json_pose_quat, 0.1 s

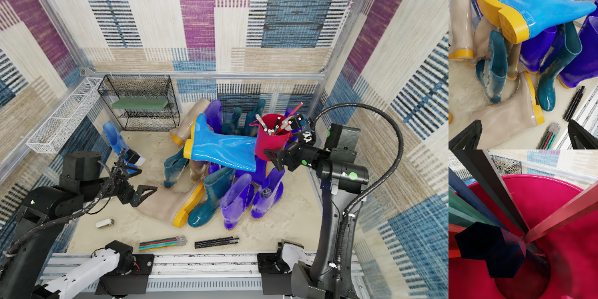R 254 -240 425, 72 59 -38, 64 -77 1, 89. L 185 181 333, 55 -56 -62, -70 -71 2, 92. Camera -133 -68 868, 64 -1 -77, -1 -100 1
{"right": {"position": [0.254, -0.240, 0.425], "rotation": [0.185, -0.780, -0.284, -0.526], "gripper": 0.089}, "left": {"position": [0.185, 0.181, 0.333], "rotation": [0.174, 0.832, -0.339, 0.402], "gripper": 0.092}}

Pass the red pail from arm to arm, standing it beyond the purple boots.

{"right": {"position": [0.271, -0.274, 0.415], "rotation": [0.165, -0.796, -0.242, -0.529], "gripper": 0.078}, "left": {"position": [0.204, 0.202, 0.315], "rotation": [0.130, 0.866, -0.259, 0.408], "gripper": 0.093}}
